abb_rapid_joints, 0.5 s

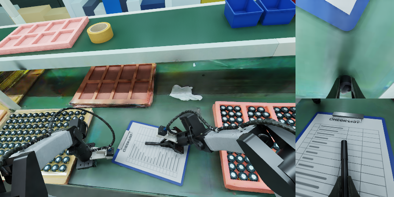R joints 38 123 66 11 -40 -35, 314 78 18, 1 83 -56, 100 0 1, 12. L joints 18 86 43 -48 0 93, 206 378 17, -2 0 -100, -97 -26 2, 20. Camera -1 5 708, 63 19 -75, 12 -98 -15
T_ROB_R: MoveAbsJ [38.3,123.3,65.9,10.9,-39.9,-35.1], vmax, fine, tool0;
T_ROB_R: g_MoveTo 11.6;
T_ROB_L: MoveAbsJ [17.8,86.4,43.1,-48.0,-0.5,93.1], vmax, fine, tool0;
T_ROB_L: g_MoveTo 19.5;

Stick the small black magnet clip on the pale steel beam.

T_ROB_R: MoveAbsJ [37.7,117.0,66.6,5.4,-37.5,-31.8], vmax, fine, tool0;
T_ROB_R: g_MoveTo 5.0;
T_ROB_L: MoveAbsJ [18.1,79.9,51.8,-58.0,5.9,88.7], vmax, fine, tool0;
T_ROB_L: g_MoveTo 0.0;
